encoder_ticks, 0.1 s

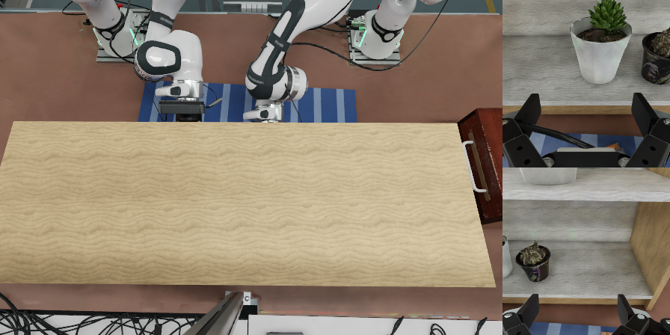R joints 111 65 -83 -131 -45 196 114, 567 -164 193, 88 0 -48, 0 -100 1, 88. L joints -60 39 16 -106 108 139 -146, 610 79 135, 94 2 -35, 1 -100 -2, 88. Camera 880 27 1034, -32 -1 -95, -1 100 -1
3316,2790,1109,554,1531,4275,3341,88,1368,2488,2227,841,3272,3630,382,88

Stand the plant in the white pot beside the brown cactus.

3316,2790,1109,554,1531,4275,3341,88,1369,2290,2242,638,3280,3687,409,88
